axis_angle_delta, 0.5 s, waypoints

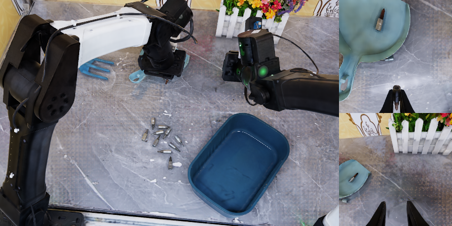R 431 -121 119, 81 16 -57, 10 -99 -14, 29. L 400 52 76, 24 -12 -96, -19 -98 7, 10. Camera -118 -4 726, 52 5 -85, 9 -100 -1

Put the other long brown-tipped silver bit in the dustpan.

right position: -7.4 4.0 -1.1; rotation: 0.03 0.96 0.29 28.9; gripper: 2.9
left position: 4.3 0.9 0.5; rotation: -0.27 -0.14 -0.95 9.0; gripper: 0.0
